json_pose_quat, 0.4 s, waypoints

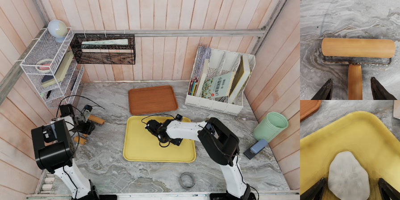R 337 -77 20, 51 -38 -77, -58 -81 1, 84. L 384 403 26, 48 -17 -86, -35 -94 -2, 61. Camera -120 62 880, 63 -1 -78, -1 -100 0
{"right": {"position": [0.337, -0.077, 0.020], "rotation": [0.110, 0.896, -0.287, 0.322], "gripper": 0.084}, "left": {"position": [0.384, 0.403, 0.026], "rotation": [0.039, 0.949, -0.175, 0.260], "gripper": 0.061}}

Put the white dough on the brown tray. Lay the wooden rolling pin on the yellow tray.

{"right": {"position": [0.340, -0.074, 0.017], "rotation": [0.101, 0.894, -0.290, 0.326], "gripper": 0.083}, "left": {"position": [0.377, 0.400, 0.019], "rotation": [0.045, 0.951, -0.175, 0.253]}}
